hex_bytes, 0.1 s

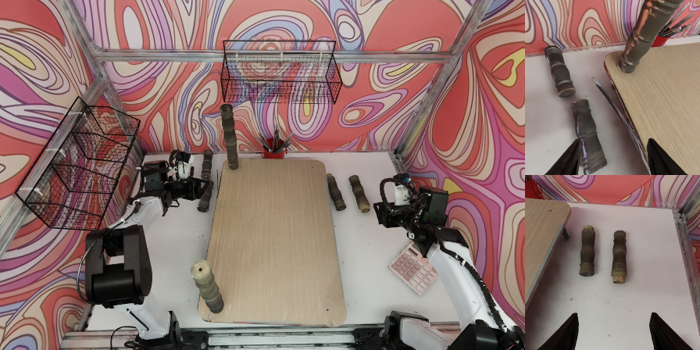R 383 703 455, -8 63 77, 99 0 11, 65. L -210 737 568, 47 54 70, 88 -25 -39, 58. Camera 894, 0 78 63, 100 -1 0

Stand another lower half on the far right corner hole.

8008008008008008004437547C98268837757B75C5
